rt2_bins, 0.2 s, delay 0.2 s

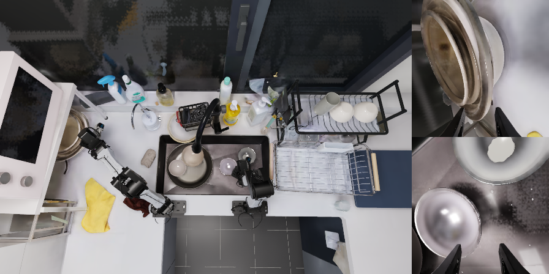R 215 -181 91, 33 10 -94, -42 -87 -24, 45. L 335 672 357, 27 73 -63, -22 -59 -78, 37. Camera 3 7 1533, 29 1 -96, 1 -100 -1

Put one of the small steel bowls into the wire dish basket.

0 134 129 114 129 128 129 133 130 137 119 124 129 128 158
